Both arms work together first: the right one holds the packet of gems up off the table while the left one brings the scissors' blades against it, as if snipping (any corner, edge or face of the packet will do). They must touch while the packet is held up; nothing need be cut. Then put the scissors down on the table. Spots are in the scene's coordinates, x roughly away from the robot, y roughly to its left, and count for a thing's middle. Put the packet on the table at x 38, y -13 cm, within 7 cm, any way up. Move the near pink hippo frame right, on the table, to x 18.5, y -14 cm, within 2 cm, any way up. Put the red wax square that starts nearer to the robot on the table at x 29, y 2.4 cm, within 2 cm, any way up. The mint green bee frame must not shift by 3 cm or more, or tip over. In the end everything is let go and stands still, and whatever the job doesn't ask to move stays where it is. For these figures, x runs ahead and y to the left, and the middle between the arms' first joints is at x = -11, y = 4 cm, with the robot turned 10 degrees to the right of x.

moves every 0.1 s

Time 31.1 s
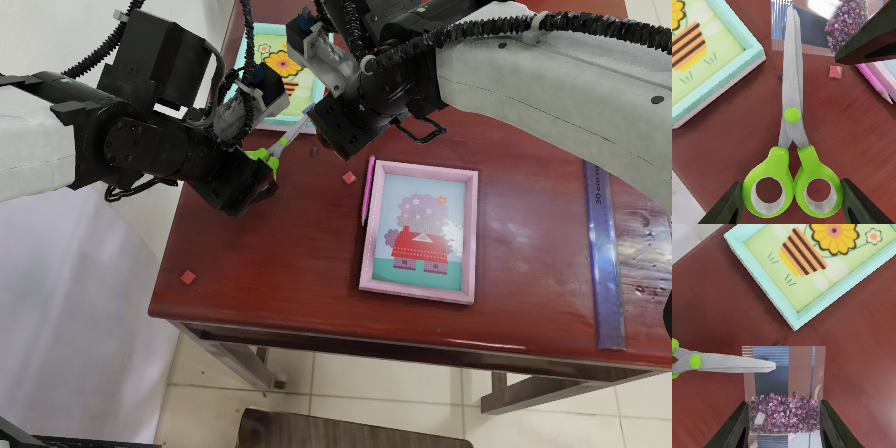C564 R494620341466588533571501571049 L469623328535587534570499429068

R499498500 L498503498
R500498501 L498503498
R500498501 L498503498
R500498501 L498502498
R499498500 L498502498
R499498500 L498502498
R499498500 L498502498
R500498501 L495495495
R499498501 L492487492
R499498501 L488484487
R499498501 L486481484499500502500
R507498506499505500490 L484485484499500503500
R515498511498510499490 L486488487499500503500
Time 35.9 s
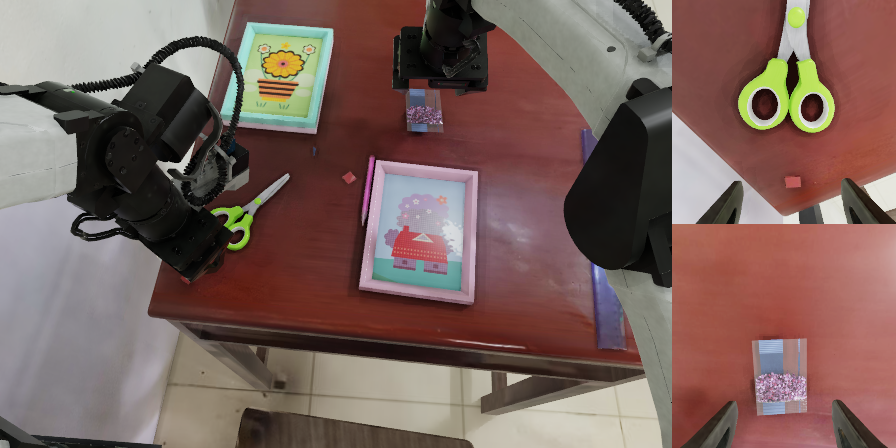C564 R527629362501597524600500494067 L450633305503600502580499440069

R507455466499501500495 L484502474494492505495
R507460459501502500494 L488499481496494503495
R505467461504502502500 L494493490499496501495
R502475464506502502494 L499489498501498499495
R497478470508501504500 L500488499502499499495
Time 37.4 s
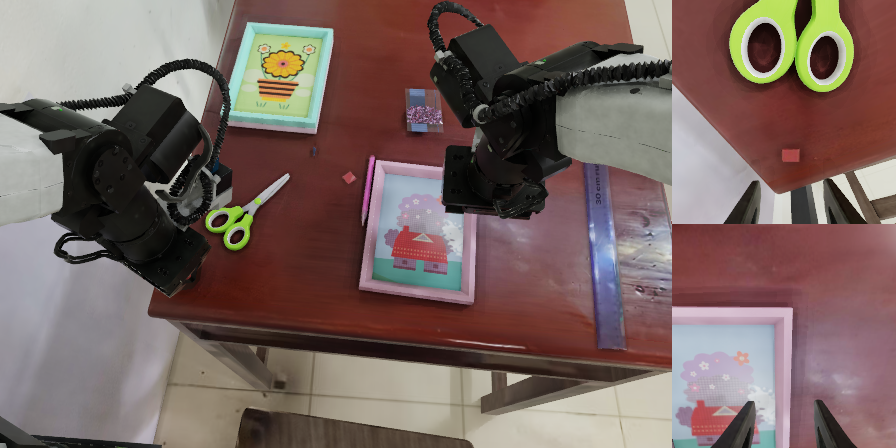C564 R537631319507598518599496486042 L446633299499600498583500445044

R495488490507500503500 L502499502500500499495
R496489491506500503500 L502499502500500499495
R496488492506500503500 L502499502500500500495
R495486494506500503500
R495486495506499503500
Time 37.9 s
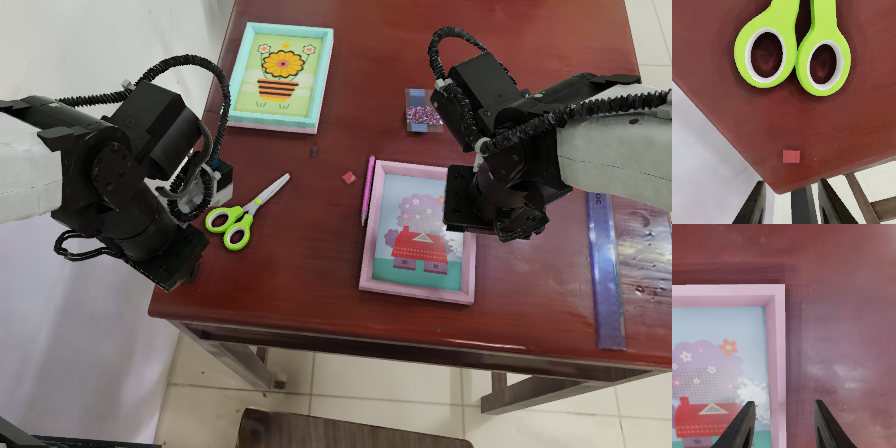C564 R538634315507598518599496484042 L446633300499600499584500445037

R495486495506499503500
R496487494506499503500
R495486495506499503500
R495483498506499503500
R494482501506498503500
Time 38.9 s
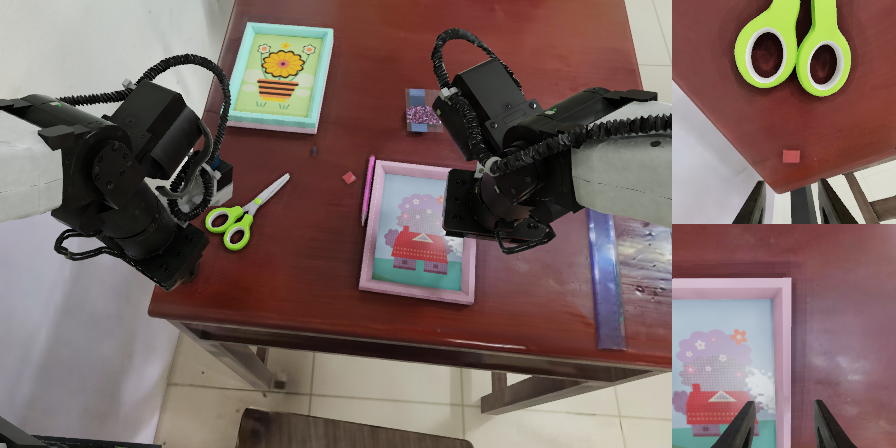C564 R536630314504597525599500485042 L446633300499600498584500445037

R500496498
R502501498
R502502498
R502501498
R501501498
hold
R500507499 L500503500
R499514499 L500505500
R499519499 L500509499
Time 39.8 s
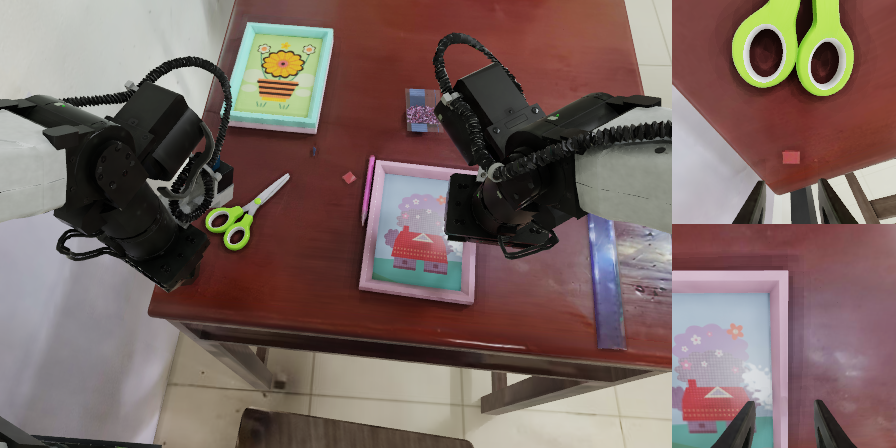C564 R537632312505597523599499485042 L446633300499600497584500445037

R497520502 L500511499
R496516505 L500511500
R496516506 L500513499
R496517505 L500515498501499499500
R497518504 L500514498
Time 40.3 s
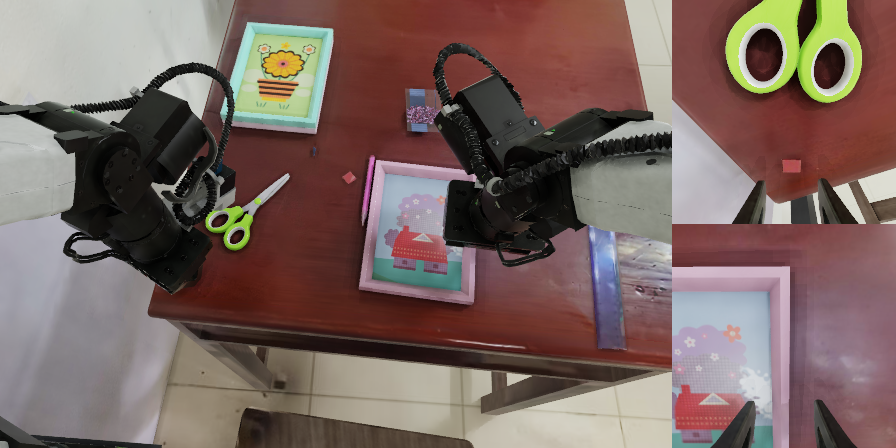C564 R537635312504597525599500485042 L446636300499600497584500445037

R498516503 L500511499
R498514503 L500507500
R498512502 L500506500
R498512502 L499506499
R498512501 L499508498
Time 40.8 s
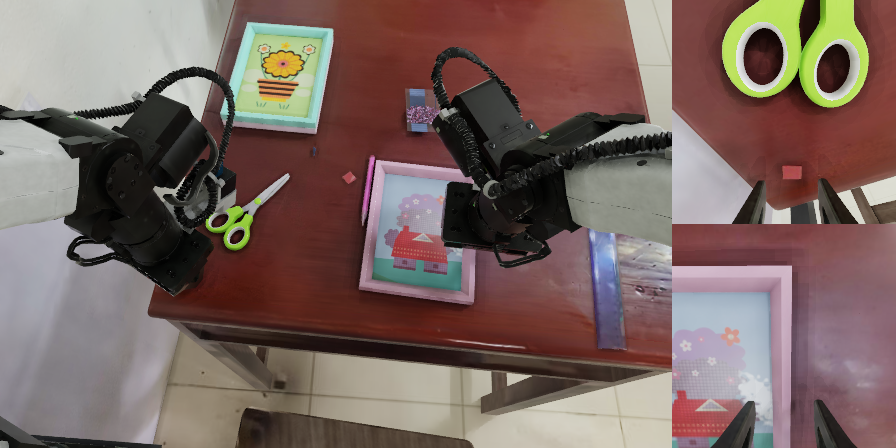C564 R537636312504597525599500485042 L446637300499600498584500446037

R498510501 L499510498
R499506501 L500510500
R499502501 L501510501
L501509501
L500506501
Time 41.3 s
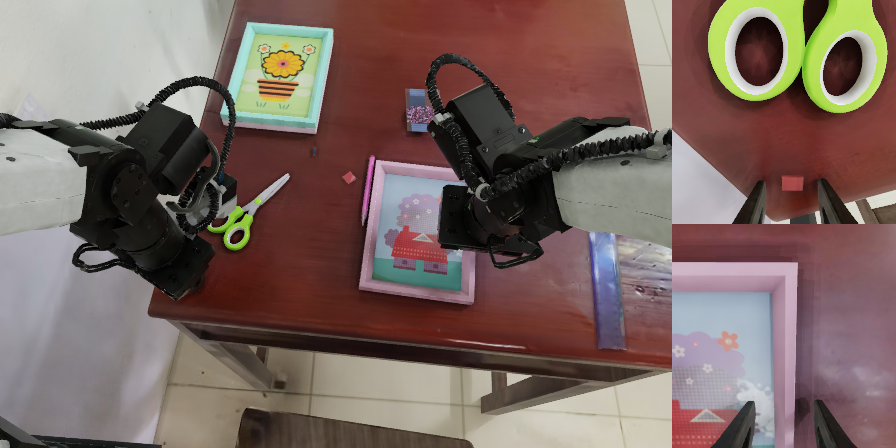C564 R536638313504597524599500485042 L446640299499600498584500446037

L500506499
L500506499
L500506499
L500506499
L500506499
L500506499
L500506499
L500506499
L500506499
L500506499
L500506499
L500506499
R500500500500501500464 L500506499500500500472
R501500500500501500464 L500506499500500500472
R500500500500501500484 L500506498500500500486
R500500500500501500493 L499506498
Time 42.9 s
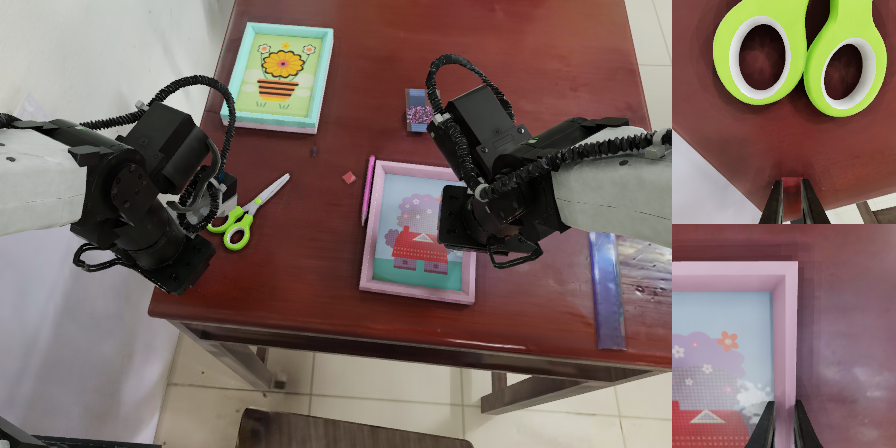C564 R536638313504597524599500485014 L446640300499600499584500446014

R501500500500501500493 L499506497
R501500500499501500493 L499506497
R501493500 L499499497499501500504
R501487500 L499492498
R501482501 L501485499
R503479501 L502478501
R502480502 L503475502
R502482503 L505476503
R501482503 L504478502
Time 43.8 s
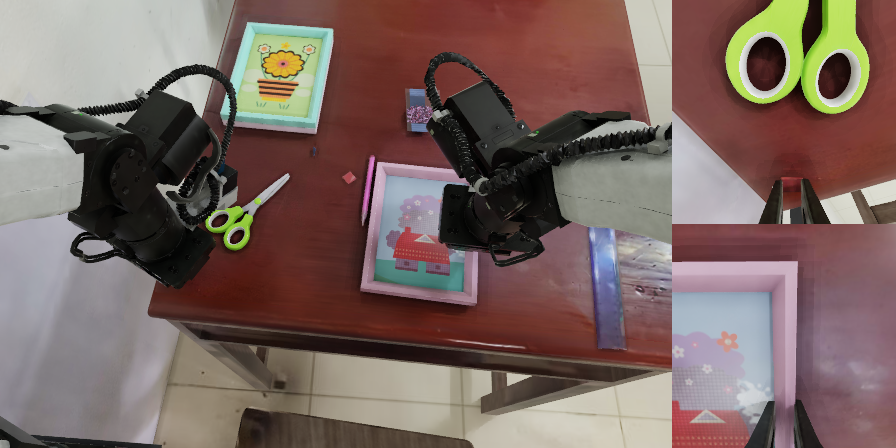C564 R537637312505597522599498485014 L447636301498600497584500446014

R500483503 L504478501
R500483503 L504478502
R501483503 L504480501
R500484504503500502490 L503483500
R498486505503500502490 L502485500
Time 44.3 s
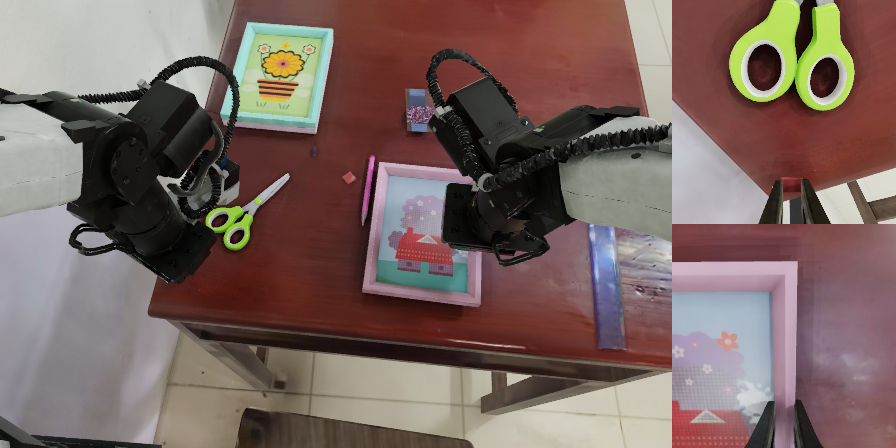C564 R537635311505597522599498485014 L447634301498600497584500446014

R497490506503500502490 L502485500
R498496505 L502485501
R500500502 L503485501
L503487502
L502492500
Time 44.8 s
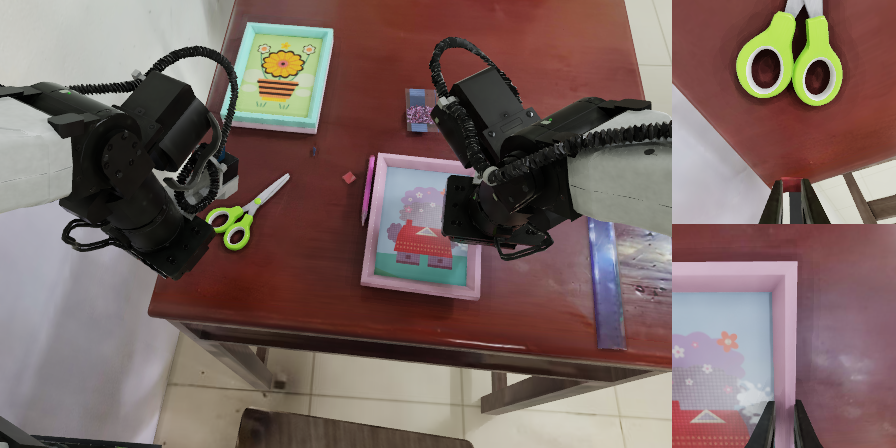C564 R537633313504597523599499485014 L448631301499600498584500446014

L500497499
hold
hold
hold
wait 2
R508499499 L507497507501504500500
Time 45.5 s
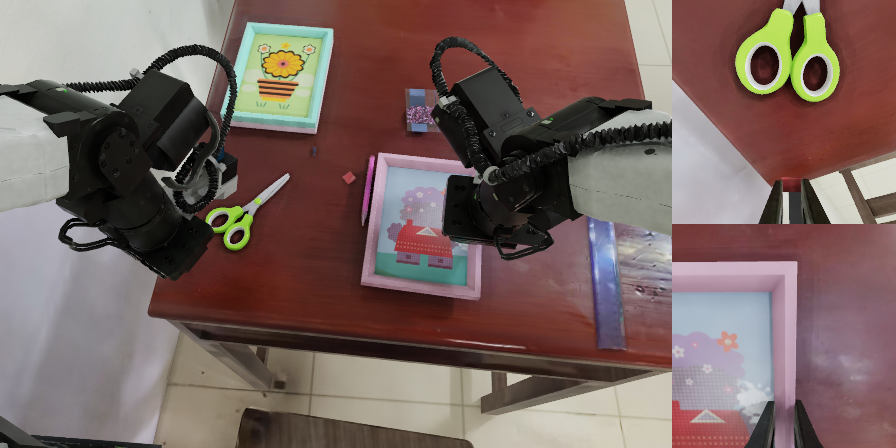C564 R537633313504597524599499485014 L448631301499600498584500446014

R517496500 L514494513501508500500
R525499499 L522492520501514500500
R528504497 L524497522499518501500
R523513495 L523504519496521503500
R517518496499497501490 L522506518495523504500
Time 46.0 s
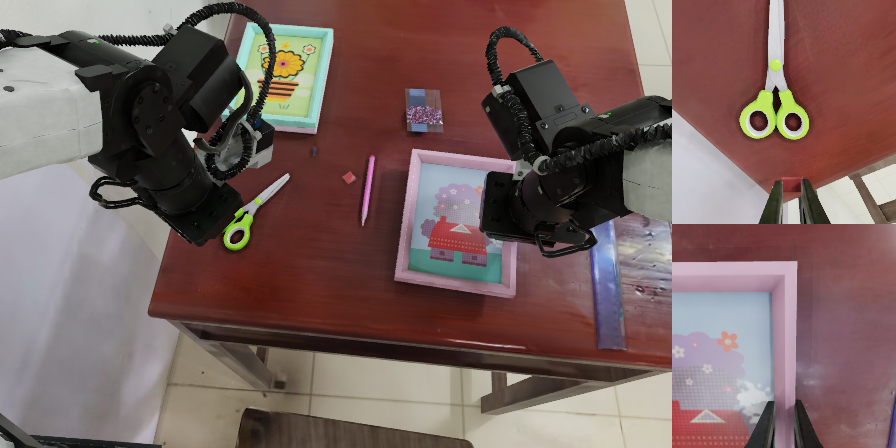C564 R548633313507597523598497482014 L458625311501600502575501434014

R509518499500497502490 L522506518496524504500
R503516501501497503490 L523507518496524503500
R498514503502497503490 L522509518496524503500
R495514502501497503490 L522511518496524504500
R495512501500498503490 L522513518496524504500
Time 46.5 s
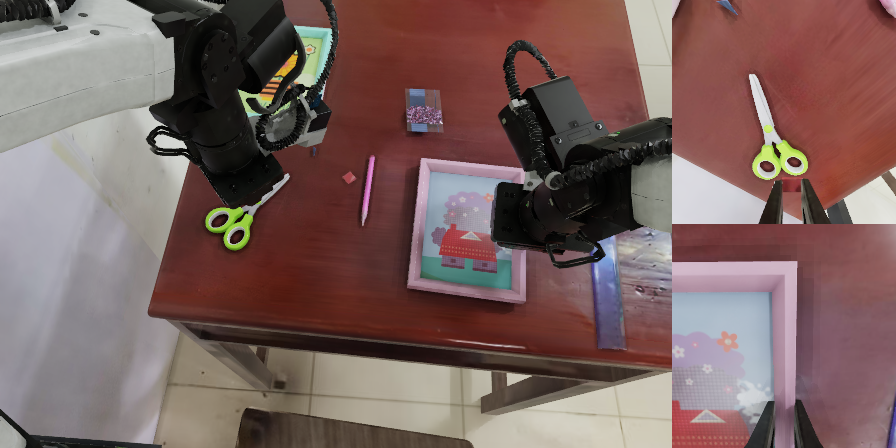C564 R551637313507597525599497484014 L469624320501600503555501417014

R495510500 L523514518496525504500
R496510499 L522515518496525504500
R496510497 L522516518496525504500
R497511497498499501529 L522517518496525504500
R497511497498499501529 L521518517495525504500
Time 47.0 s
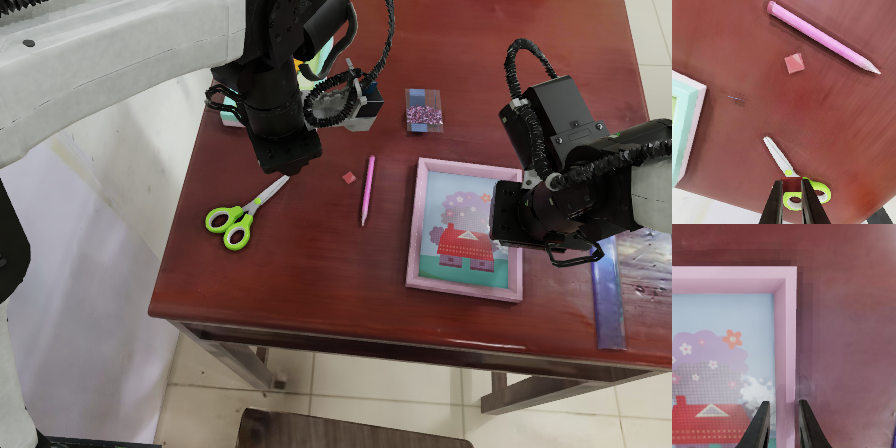C564 R550637313505596526599499484031 L481624331502600504531503405014

R497510497498499501520 L521522517495524505500
R498509496 L520526515495524505500
R499497496 L516534511495519505500
R500483496 L512541507494515505500
R501467494499500499500 L505542502494510505500
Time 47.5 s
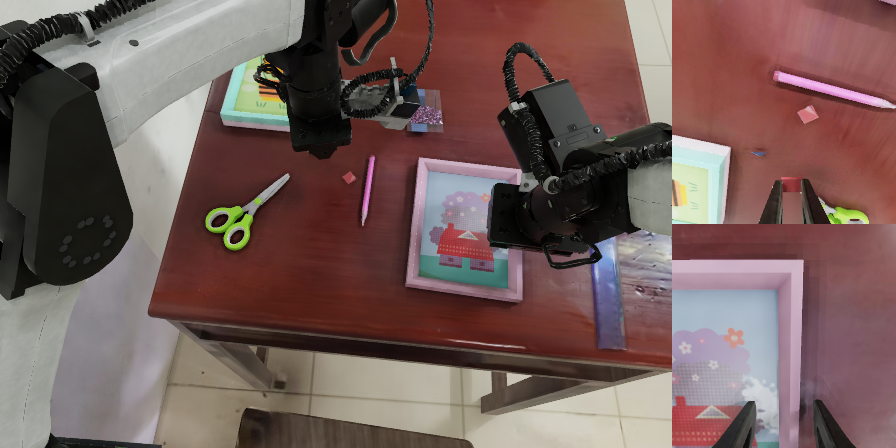C564 R550637313504597524599500485041 L490629338501600503512503401014

R502452493502500499500 L502540500495507504500
R501452495504500500500 L499532498496505503500
R503449491507500499513 L500529499497504502500
R505451485508500498513 L500531499498504502500
R505459485507500497506 L500531499498504502500
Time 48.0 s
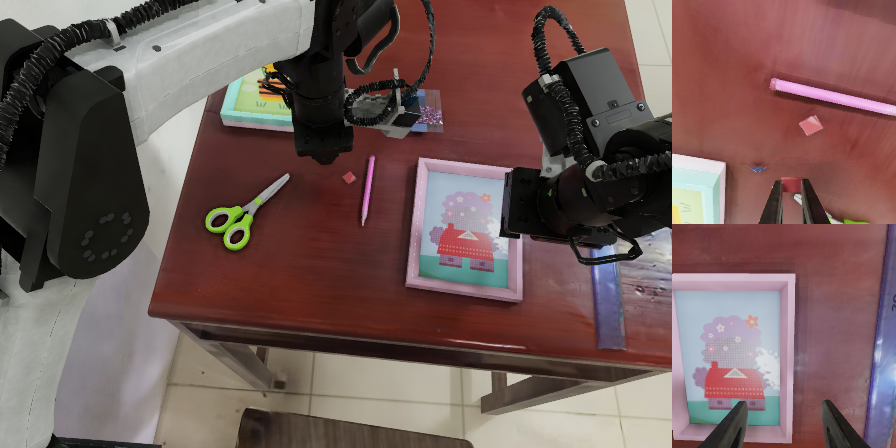C564 R550623311502595531599503486054 L490632338500600501509501400014

R508462482508501496521 L499530498497504503500
R512468478508502495521 L500527499497504503500
R514476473509503494530 L500526499497504502507
R515482472510503494520 L500526499497503502500
R513489480507503495510 L500524499498503502514
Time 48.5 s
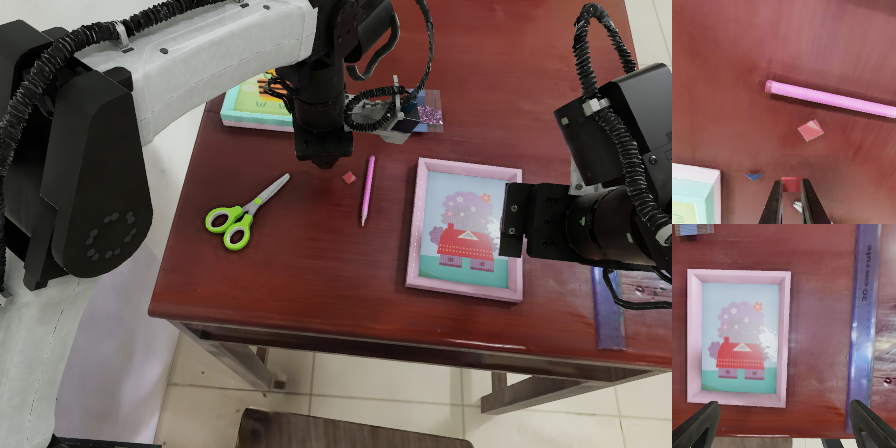C564 R551615303502591540599503488093 L490635338500600501508501400016

R512492490504504496500 L500520499498503502500
R509492497503504496500 L499513498499502502506
R508493498503504497500 L499504499
R508493498503504497500 L499498499
R507493497502504497500 L498496500
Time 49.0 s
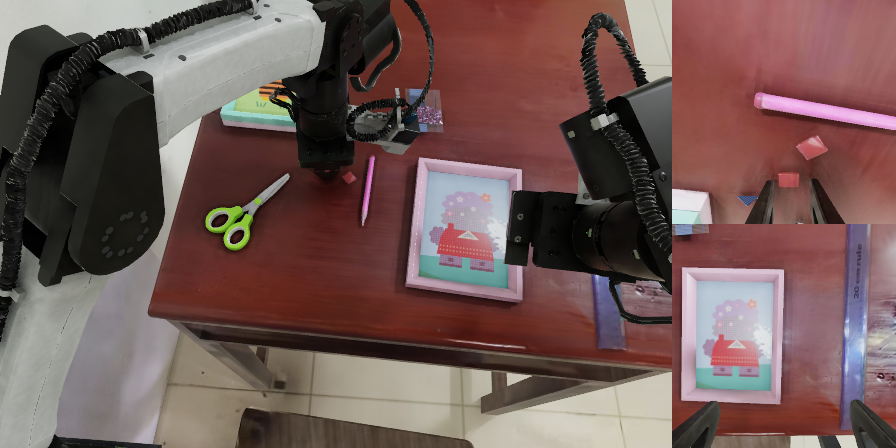C564 R552614302504591542599501487093 L490639338499600499506499400026

R506493497502503497500 L498482500
R504495497 L498468500
R502496499 L496455498500500500500
L493449493499500499500
L489451488
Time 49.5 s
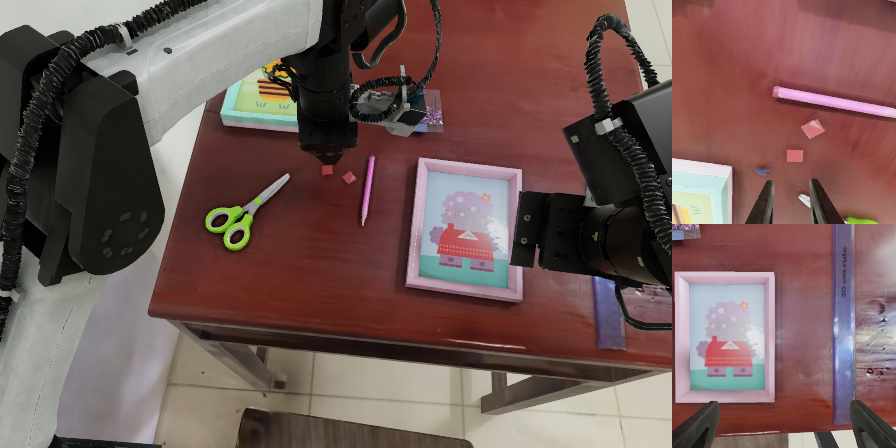C564 R554613301508590543599499484093 L491630339500600500506500400026

L487446484498500496516
R498499501 L487441484500500492516
R498499502 L487442483501500491510
R499499502 L485448483501499490529
R499499502 L484460485500499491528
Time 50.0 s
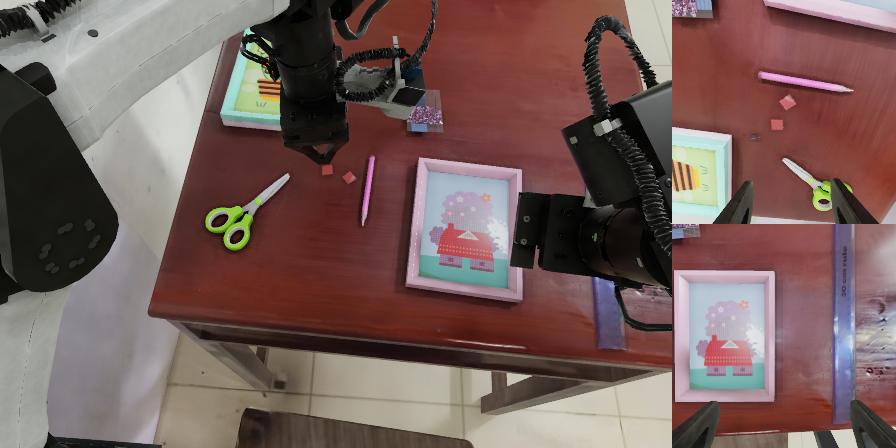C564 R554613301508590543599499485093 L489617334506600499504499400061

R499499502 L484470486500498492514
R499499502 L489474491501499492500
R499499502 L492478494503499492526
R499499501 L494481496504499492526
R499499501 L493483497504499492514
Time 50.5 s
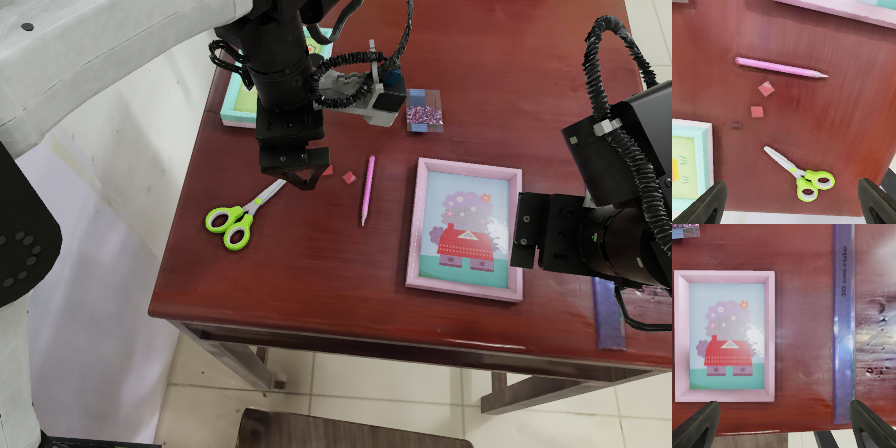C564 R554613301508590543599499485093 L486615329510599495504495400093

R499499501 L494483498505498491500
R499499501 L494483499505498491500
R499499501 L495482500506498491500
R499499501 L498480503506499492500
R499499501 L499480505505499493500
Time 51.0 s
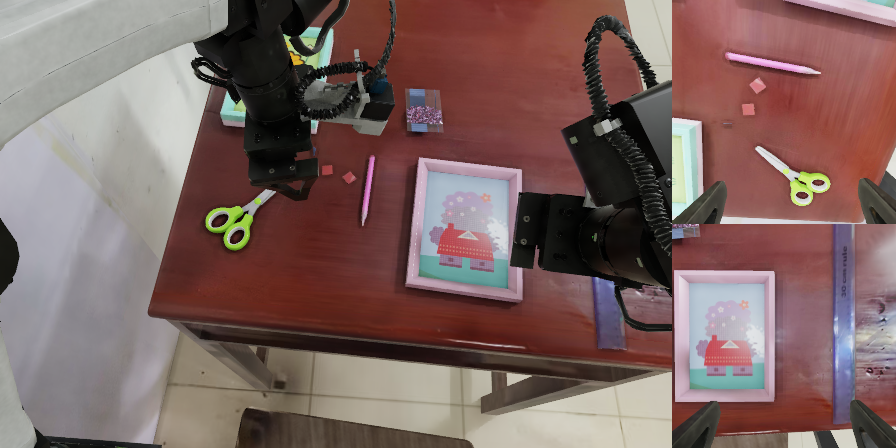C564 R554613301508590543599499485093 L484616327514599496505495400093

R499499502 L499480506505499494500
R499499501 L498481504505499495500
R499499501 L498481504505498496500
L498483503504499496500
L499488502502499498500
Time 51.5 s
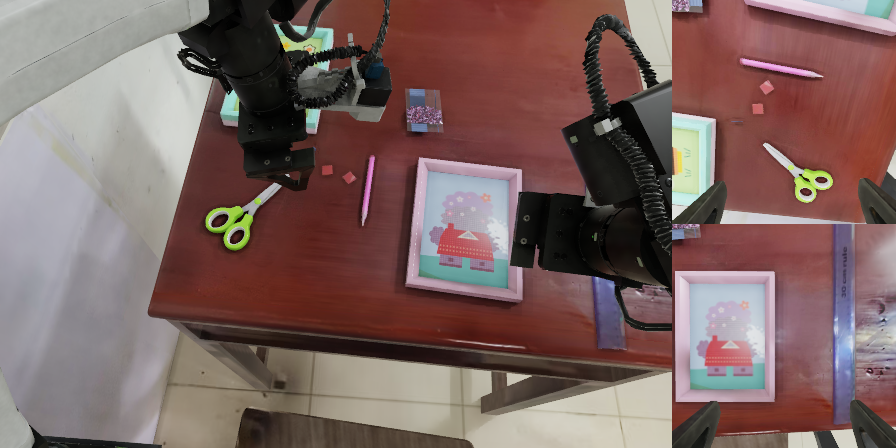C564 R554613301508590543599499485093 L484611328519598500505499400093

L499496500
hold
hold
hold
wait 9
L500502499
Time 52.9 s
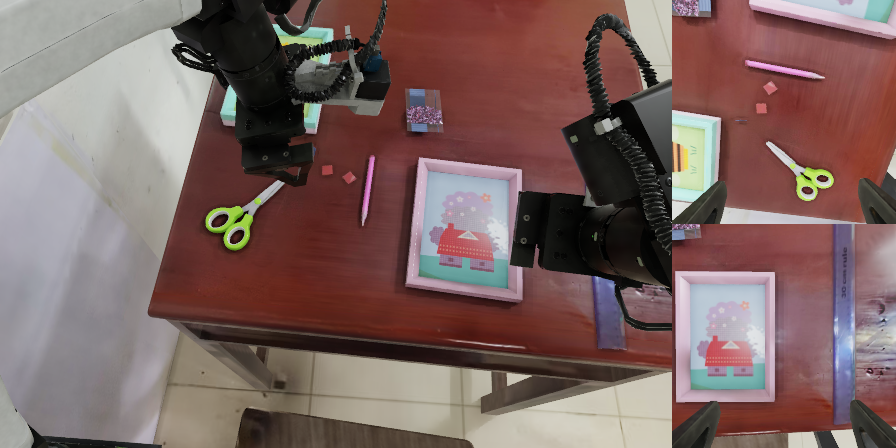C564 R554613301508590543599499485093 L484610328519598501505500400093

done
